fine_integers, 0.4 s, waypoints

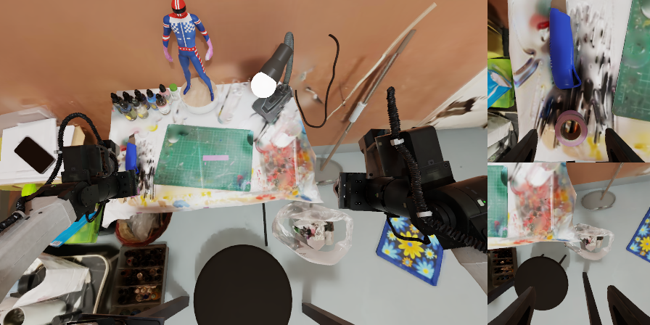R 325 -212 220, 39 7 -92, 3 -100 -7, 70. L 371 362 62, 45 7 -89, 15 -99 0, 65. Camera 156 14 712, 41 2 -91, 5 -100 0
32480,-21179,21960,-30094,-311,-6075,6972,37058,36248,6169,-30102,-2234,-7247,6516

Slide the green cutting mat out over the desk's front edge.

35023,-16734,18135,-30191,247,-6249,7038,38822,34379,7351,-30774,-1612,-6263,6598
